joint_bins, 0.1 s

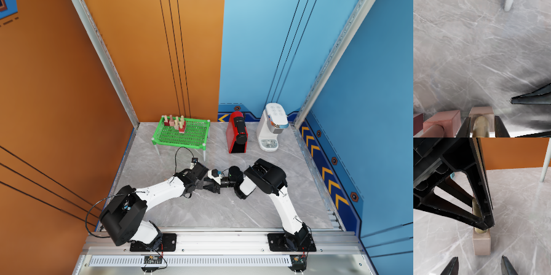R joints 40 135 49 75 -49 -6, 271 88 28, 1 99 -13, 100 -1 -5, 41. L joints -42 83 44 -24 -19 -32, 277 134 60, 53 -3 -85, -9 -100 -2, 23. Camera -124 66 892, 64 0 -77, 0 -100 -1

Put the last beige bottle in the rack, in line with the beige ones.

128 128 128 127 128 128 113 128 128 128 128 127 127 59
